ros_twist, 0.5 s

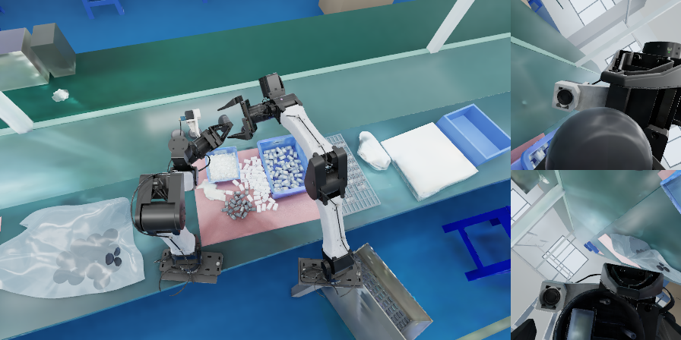R 408 147 231, -15 93 -35, -63 -36 -69, 92. L 398 145 222, 71 -70 9, -42 -32 85, 60. Camera -151 32 940, 48 1 -88, 7 -100 2

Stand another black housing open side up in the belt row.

right_twist: {linear: {x: -0.001, y: 0.000, z: -0.002}, angular: {x: 0.00, y: 0.01, z: 0.00}}
right_gripper: {position: 0.050}
left_twist: {linear: {x: 0.002, y: 0.002, z: 0.001}, angular: {x: 0.00, y: 0.00, z: 0.01}}
left_gripper: {position: 0.049}
